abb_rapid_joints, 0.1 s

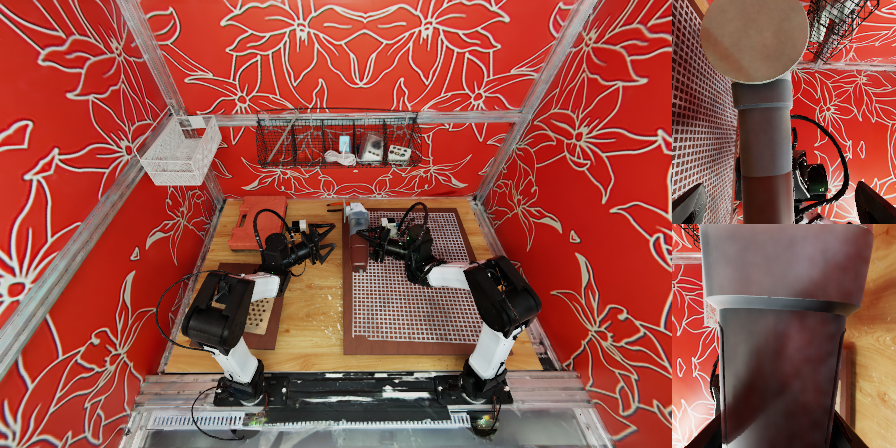R joints 24 105 50 50 -44 89, 385 -8 185, 38 92 -6, -5 -4 -100, 54. L joints -15 96 39 56 44 -91, 382 82 200, 52 -86 -1, 2 0 100, 94. Camera -136 63 872, 65 1 -76, 0 -100 -1
T_ROB_R: MoveAbsJ [24.2,104.5,49.7,50.4,-44.0,89.3], vmax, fine, tool0;
T_ROB_R: g_MoveTo 54.5;
T_ROB_L: MoveAbsJ [-15.3,95.8,38.8,56.2,44.2,-90.7], vmax, fine, tool0;
T_ROB_L: g_MoveTo 93.7;

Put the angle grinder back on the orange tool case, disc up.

T_ROB_R: MoveAbsJ [24.6,106.3,49.1,62.1,-48.5,87.6], vmax, fine, tool0;
T_ROB_R: g_MoveTo 13.4;
T_ROB_L: g_MoveTo 94.2;
